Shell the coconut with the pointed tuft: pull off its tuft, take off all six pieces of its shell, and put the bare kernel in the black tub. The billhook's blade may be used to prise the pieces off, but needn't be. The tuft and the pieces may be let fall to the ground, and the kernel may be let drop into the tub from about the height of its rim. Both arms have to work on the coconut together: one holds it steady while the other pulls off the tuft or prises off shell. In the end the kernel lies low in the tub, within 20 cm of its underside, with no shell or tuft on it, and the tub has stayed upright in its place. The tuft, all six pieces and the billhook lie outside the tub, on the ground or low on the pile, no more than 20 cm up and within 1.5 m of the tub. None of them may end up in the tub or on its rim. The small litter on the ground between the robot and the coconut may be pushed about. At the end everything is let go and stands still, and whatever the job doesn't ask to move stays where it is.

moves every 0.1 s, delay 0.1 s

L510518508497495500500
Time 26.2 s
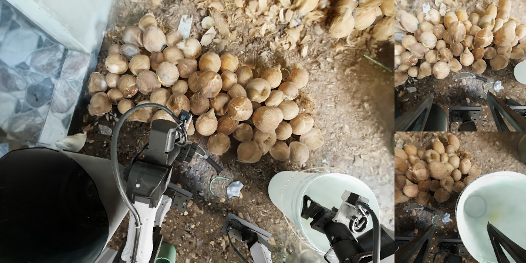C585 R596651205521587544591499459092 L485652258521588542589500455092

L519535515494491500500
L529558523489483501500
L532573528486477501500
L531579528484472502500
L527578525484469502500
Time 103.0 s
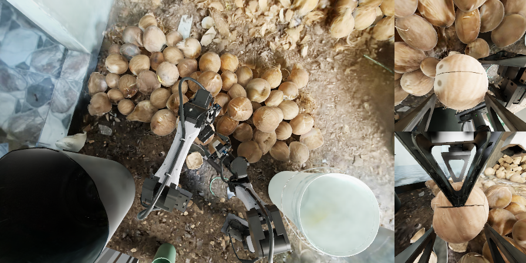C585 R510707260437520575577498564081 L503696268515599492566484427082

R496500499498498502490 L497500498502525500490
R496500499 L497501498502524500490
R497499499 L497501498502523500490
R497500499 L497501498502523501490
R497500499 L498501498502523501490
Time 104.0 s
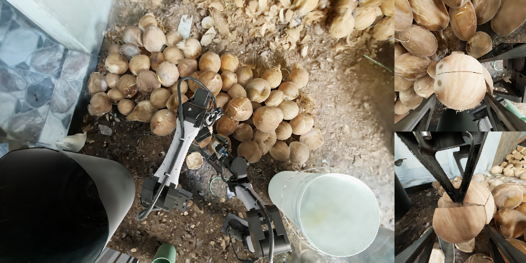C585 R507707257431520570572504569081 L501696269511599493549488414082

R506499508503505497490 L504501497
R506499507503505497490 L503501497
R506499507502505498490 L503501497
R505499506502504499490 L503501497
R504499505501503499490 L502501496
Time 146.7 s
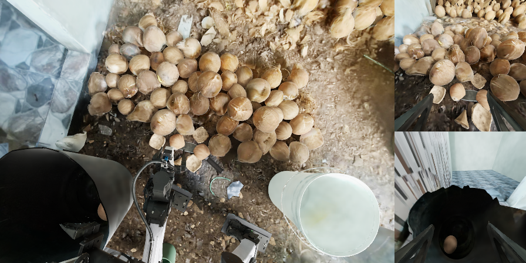C585 R409622187407523528528499596092 L472699247513552584599499485091

R501497500
R501497500
R501497500
R501497499
R501497499
R501497500
R513493505500501501500
R524489509500503501500
R541481518500506502500
R551475526501508504500
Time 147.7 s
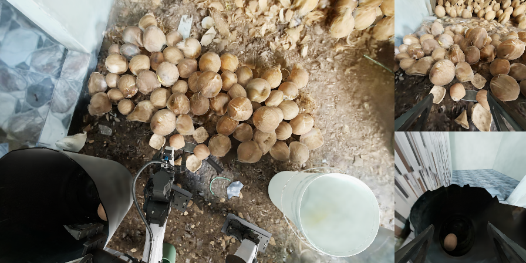C585 R412621186407524528528499596092 L472699247513552584599499485091

R550477531501509504500
R543483528501508502500
R522496518500505500500
R507506513499503498500
R499512510499502497500
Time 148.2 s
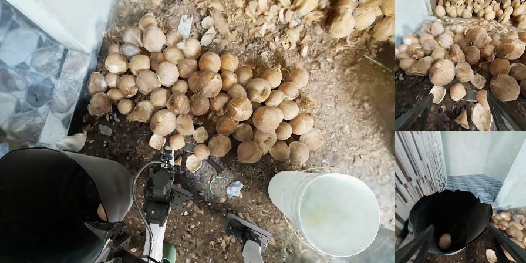C585 R430610193408517536536499593092 L472699247513552584599499485091

R498513510499502497500
R498512510499502497500
R498510510
R498508509
R497508507
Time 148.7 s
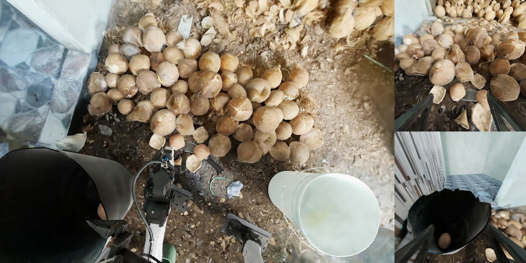C585 R430611194409518536537499593092 L472699247513552584599499485091

R497508504
R496508503
R496507502
R497506502
R498503501
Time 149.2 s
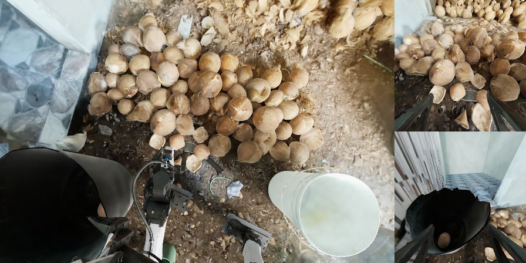C585 R429613195409520537537499593092 L472699247513552584599499485091

hold
R501498500
hold
hold
hold
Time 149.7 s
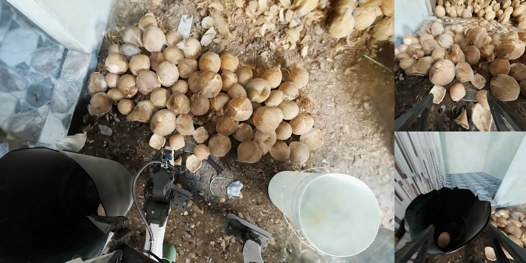C585 R429614195409520537537499593092 L472699247513552584599499485091

hold
hold
hold
hold
hold
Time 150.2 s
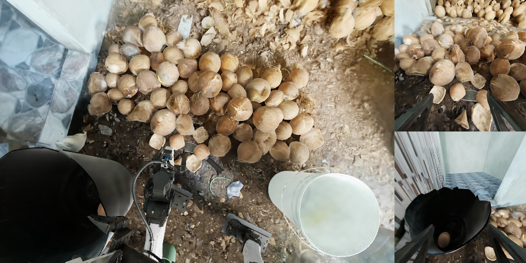C585 R429614195409520537537499593092 L472699247513552584599499485091

hold
R501498500
hold
hold
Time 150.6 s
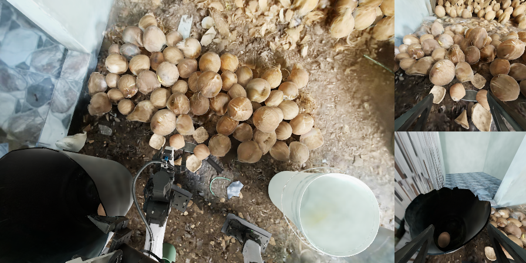C585 R429614195409520537537499593092 L472699247513552584599499485091

done
